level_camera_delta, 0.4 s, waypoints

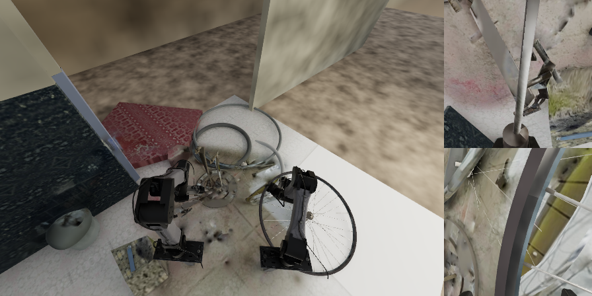R 332 1135 545, -30 73 61, 74 58 -33, 66. L -213 889 375, -14 99 -1, 19 2 -98, 16. Camera 1276, 0 78 63, 100 0 0

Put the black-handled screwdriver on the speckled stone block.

R495452458491504512501 L458499473498474495484
